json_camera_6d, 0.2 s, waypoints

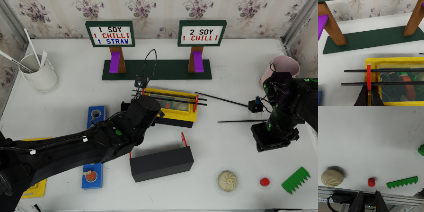R 305 121 639, 4 63 78, 98 -18 10, 17. L -53 -17 706, 9 -48 87, 99 13 -2, 4. Camera 717, 0 -49 -87
{"right": {"position": [0.305, 0.121, 0.639], "rotation": [-0.205, -0.758, 0.619, 0.978, -0.184, 0.099], "gripper": 0.017}, "left": {"position": [-0.053, -0.017, 0.706], "rotation": [0.105, -0.865, -0.491, 0.991, 0.135, -0.024], "gripper": 0.004}}

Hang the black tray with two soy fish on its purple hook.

{"right": {"position": [0.306, 0.121, 0.639], "rotation": [-0.205, -0.753, 0.625, 0.978, -0.184, 0.099], "gripper": 0.017}, "left": {"position": [0.007, -0.035, 0.693], "rotation": [0.014, -0.845, -0.535, 0.999, 0.029, -0.019], "gripper": 0.000}}
